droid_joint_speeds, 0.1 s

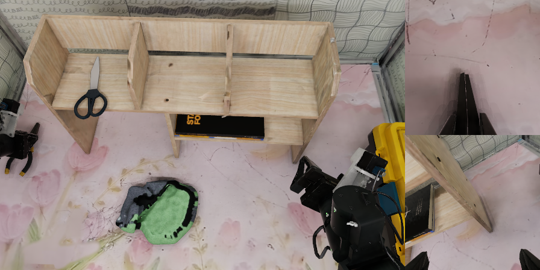R joints 17 44 30 -14 18 37, 298 -266 201, 88 -4 -46, -26 -88 -41, 91. L joints 29 118 72 -11 25 32, 458 473 23, 62 -14 -77, -20 -98 2, 23. Camera 57 -38 819, 46 3 -89, 2 -100 -2

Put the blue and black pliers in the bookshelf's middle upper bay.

[0.00, 0.00, 0.00, 0.00, 0.00, 0.00, 0.00, -0.03, -0.79, -0.18, -0.56, -0.02, -0.02, 1.00]
